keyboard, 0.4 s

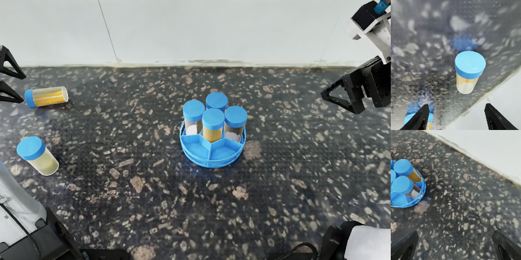R 269 351 358, -38 75 54, 83 1 56, 94. L -423 452 459, 36 91 19, -21 -12 97, 71. Camera 547, -1 81 59, 100 1 0

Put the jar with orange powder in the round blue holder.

L> a2 f9 w8
